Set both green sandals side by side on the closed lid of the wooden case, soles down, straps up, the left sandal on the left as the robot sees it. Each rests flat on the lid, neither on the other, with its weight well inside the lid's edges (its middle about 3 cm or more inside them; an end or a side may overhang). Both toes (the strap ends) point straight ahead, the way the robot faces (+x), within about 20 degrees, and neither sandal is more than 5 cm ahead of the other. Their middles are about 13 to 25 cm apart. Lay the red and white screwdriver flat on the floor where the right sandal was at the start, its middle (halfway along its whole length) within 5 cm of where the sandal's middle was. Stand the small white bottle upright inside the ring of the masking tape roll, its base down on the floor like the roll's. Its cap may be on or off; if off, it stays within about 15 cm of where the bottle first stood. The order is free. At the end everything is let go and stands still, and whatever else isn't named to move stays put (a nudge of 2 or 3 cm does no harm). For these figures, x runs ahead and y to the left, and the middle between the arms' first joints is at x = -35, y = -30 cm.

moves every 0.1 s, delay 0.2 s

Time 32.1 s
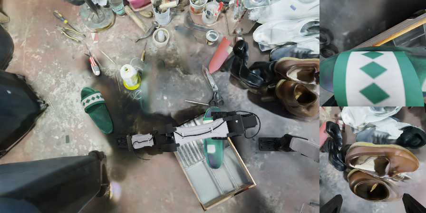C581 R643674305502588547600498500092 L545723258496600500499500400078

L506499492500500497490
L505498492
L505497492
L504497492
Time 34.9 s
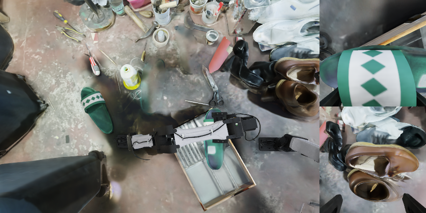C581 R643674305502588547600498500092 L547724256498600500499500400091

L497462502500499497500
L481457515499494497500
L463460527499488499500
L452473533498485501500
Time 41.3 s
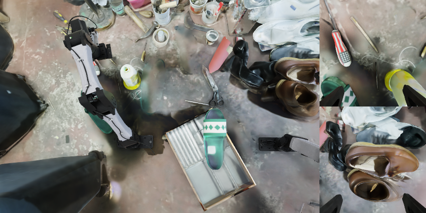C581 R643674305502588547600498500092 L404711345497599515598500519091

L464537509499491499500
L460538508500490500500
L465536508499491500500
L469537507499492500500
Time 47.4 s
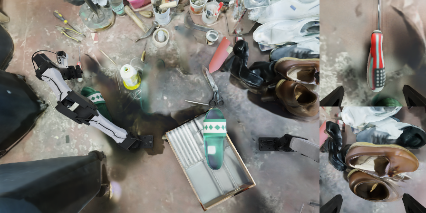C581 R643674305502588547600498500092 L354734332495596528598500517091

L500498503
L499498501
hold
L501500498
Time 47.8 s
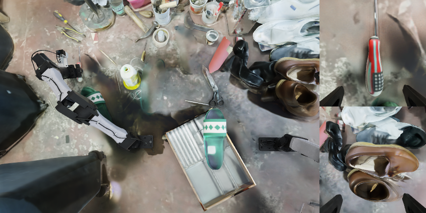C581 R643674305502588547600498500092 L355733334496595532599499515091

L501500498
L501500498
L500498499
L500498499
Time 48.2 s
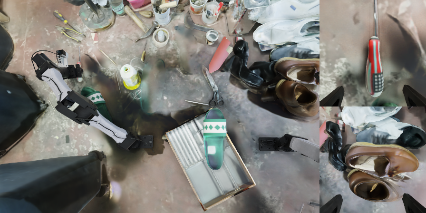C581 R643674305502588547600498500092 L355734334496595532599499515091

hold
hold
hold
hold
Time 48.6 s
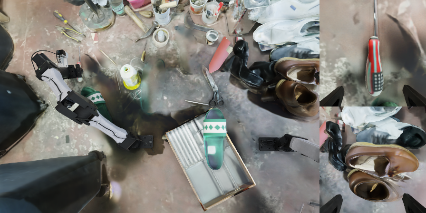C581 R643674305502588547600498500092 L355733334496595532599499515091

hold
L499503502499500500471
L499504504499500500471
L499506507499501500483
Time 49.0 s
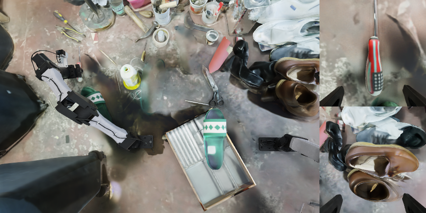C581 R643674305502588547600498500092 L355733334496595532599499515085

L499507509
L498509511
L498513509
L499519507497501498500
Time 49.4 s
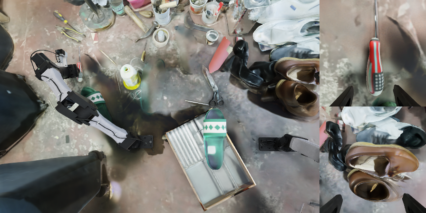C581 R643674305502588547600498500092 L354732335495594533599500515062

L501526505497501497500
L502529504496501497500
L502530504496501497500
L502532504497501497500
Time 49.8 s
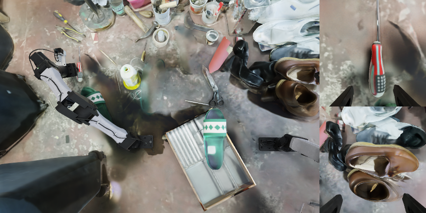C581 R643674305502588547600498500092 L353731336494594534599501515062

L503534504496501497500
L503535503496501497500
L503535503496501497500
L504536503496501497500
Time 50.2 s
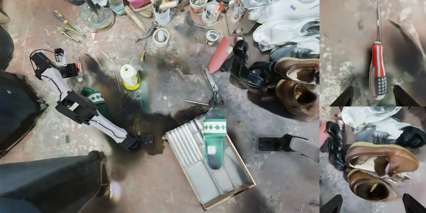C581 R643674305502588547600498500092 L353732336494594535599501515062

L504537503496501497500
L504537503496501497500
L504536503496501497500
L504536503496501497500
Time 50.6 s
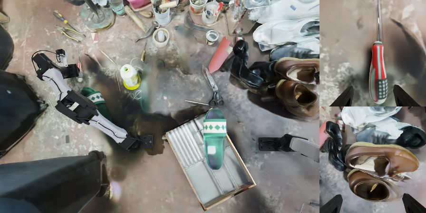C581 R643674305502588547600498500092 L353735336494594535599501515062

L504536503497501497500
L504537502496501497500
L505537502496501497500
L504536503497501497500
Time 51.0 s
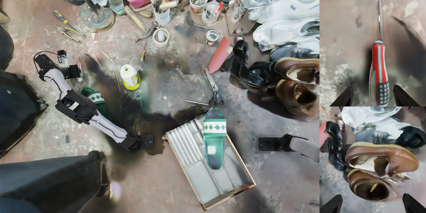C581 R643674305502588547600498500092 L352738336494594535599501515062

L505535502497501497500
L505532503496501497500
L505529502496501497500
L504527502496501497500
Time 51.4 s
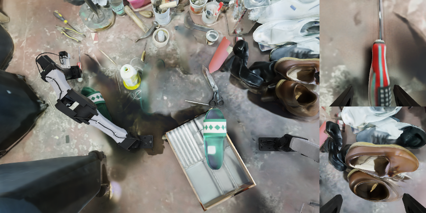C581 R643674305502588547600498500092 L353741336494594535599501515062

L504526503497501497500
L505525503497501497500
L505525502497501497500
L505523502497501497500
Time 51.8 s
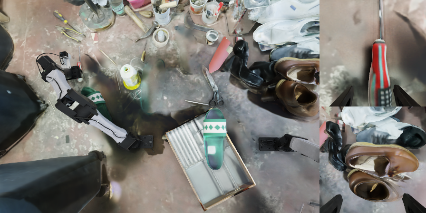C581 R643674305502588547600498500092 L352742336494594535599501515062

L504514502
L502505501
L500498501
L499497501
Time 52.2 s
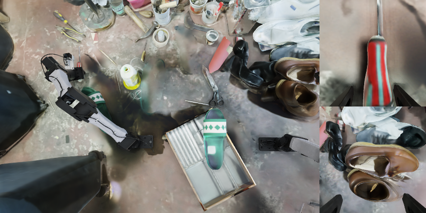C581 R643674305502588547600498500092 L354749337497595532599498514062

L499497500
L499497500
L499497500
L499497500
L499497500
L499497500
L499497500
L499497500
L499497500
L499497500
L499497500
L499497500
L499498500
L500498500
L500498500500500501461
L500498500500500501461
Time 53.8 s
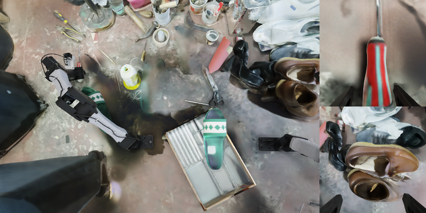C581 R643674305502588547600498500092 L354749337497595532599498514062

L500498500500500501479
L499498500500500501487
L499498500500500501487
L499498500500500501487
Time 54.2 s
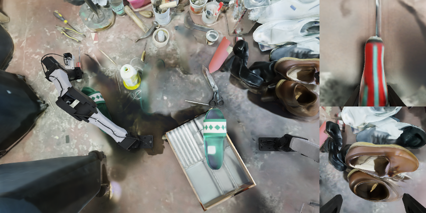C581 R643674305502588547600498500092 L354749337497595532599498514036

L500486500
L502475499
L509458498
L515442498
L529431496501501501490
L541427494
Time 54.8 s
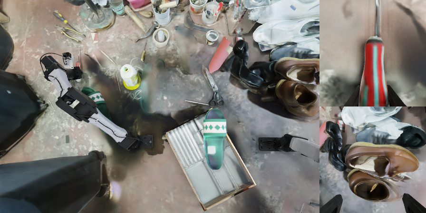C581 R643674305502588547600498500092 L355745336497595531599499514036

L553435489500501499490
L561448483498501497490
L558467479495500496490
L551479479494498495490
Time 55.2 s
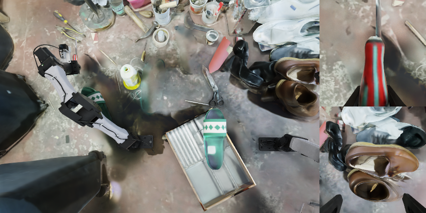C581 R643674305502588547600498500092 L365721337494593536599503510036

L544485481495498496490
L530491484496497497490
L531490484497497498490
L534487484497497498490
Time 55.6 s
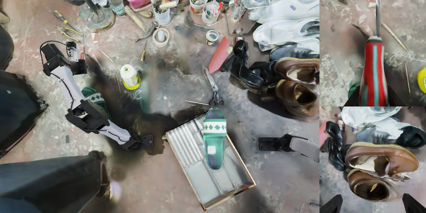C581 R643674305502588547600498500092 L380713334497594535600501507036

L541485483497498498490
L533487487498498498490
L533488485498498498490
L533491483497497498490
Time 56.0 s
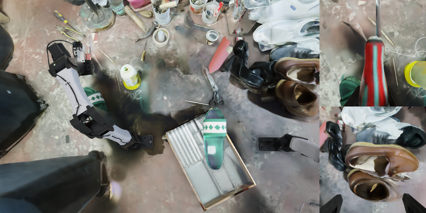C581 R643674305502588547600498500092 L391707331497594534600500507036

L540492481496498498490
L533493485496498499490
L532493484497498499490
L533494483497497499490
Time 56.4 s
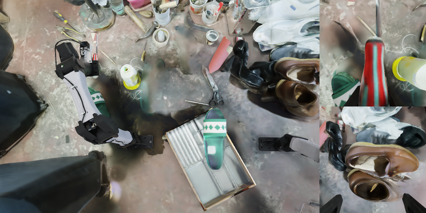C581 R643674305502588547600498500092 L402702328498594534600500505036

L540495480496497499490
L531496483497497499490
L530496483497497499490
L531499481496496499490
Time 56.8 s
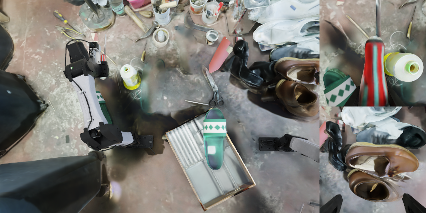C581 R643674305502588547600498500092 L414699325499594534600500503036

L537500479495496499490
L530500483496497499490
L528502482497496500490
L529505481496495500490
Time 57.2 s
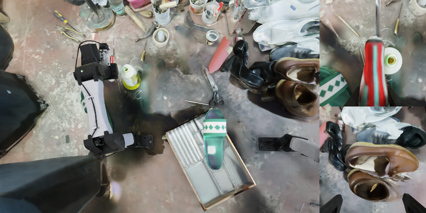C581 R643674305502588547600498500092 L426696322500594534600499501036

L535507478496496501490
L528504484497496500490
L524509483497495501490
L525514482497494501490
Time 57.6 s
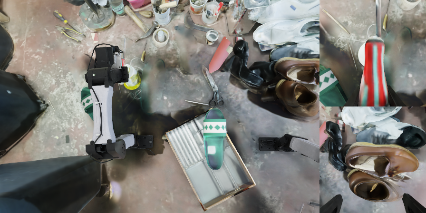C581 R643674305502588547600498500092 L438696317501594533600499499036

L531519480496495502490
L524513487498495501490
L517517490500494501490
L515524490500493502490
